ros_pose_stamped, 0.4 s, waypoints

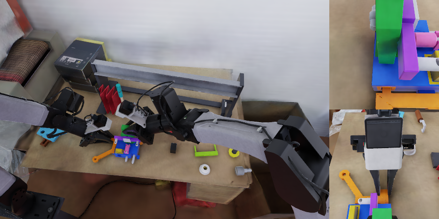R 252 135 107, -4 87 -50, 100 5 1, 14. L 250 210 19, 5 -80 -59, -100 -7 0, 15. Camera -49 -39 673, 57 10 -81, 17 -99 0
right_pose: {position: {x: 0.2524, y: 0.1351, z: 0.1067}, orientation: {x: -0.596, y: -0.627, z: -0.349, w: 0.360}}
right_gripper: {position: 0.0138}
left_pose: {position: {x: 0.2503, y: 0.2104, z: 0.0188}, orientation: {x: 0.653, y: -0.608, z: 0.329, w: 0.309}}
left_gripper: {position: 0.0146}

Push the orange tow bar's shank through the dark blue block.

right_pose: {position: {x: 0.2448, y: 0.1241, z: 0.0798}, orientation: {x: -0.612, y: -0.631, z: -0.321, w: 0.353}}
right_gripper: {position: 0.0000}
left_pose: {position: {x: 0.2521, y: 0.1935, z: 0.0307}, orientation: {x: 0.621, y: -0.622, z: 0.348, w: 0.326}}
left_gripper: {position: 0.0003}
